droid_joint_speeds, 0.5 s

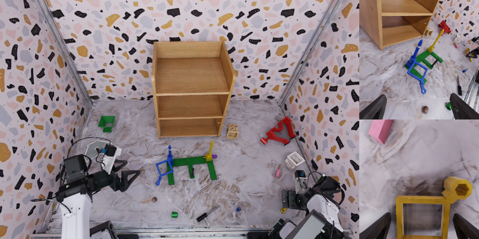R joints -46 58 20 -26 -10 -35, 153 -433 19, 36 -16 -92, -17 -98 11, 83. L joints 22 48 34 -43 65 33, 219 231 193, 56 -73 -38, -64 -68 36, 83. Camera -127 69 883, 64 -3 -77, -2 -100 2

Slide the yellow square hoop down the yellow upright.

[0.01, -0.04, 0.04, -0.07, 0.00, 0.01, 0.45, 0.00, 0.00, 0.00, 0.00, 0.00, 0.00, 0.08]
